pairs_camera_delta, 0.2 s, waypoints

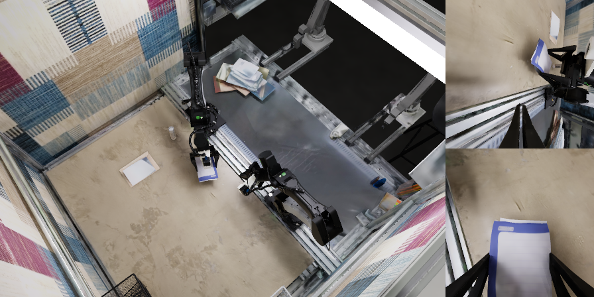R -76 85 1554, 13 91 40, -98 18 -10, 86. L 89 119 1501, -71 8 70, -48 -78 -40, 4. Camera 1491, 0 -45 -89

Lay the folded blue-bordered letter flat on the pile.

R: position x=+13 y=-11 z=-15 rotation rx=+0.6 ry=-3.1 rz=-3.7 grip=-15 | L: position x=+0 y=+0 z=+0 rotation rx=+0.0 ry=-0.1 rz=-0.1 grip=-1
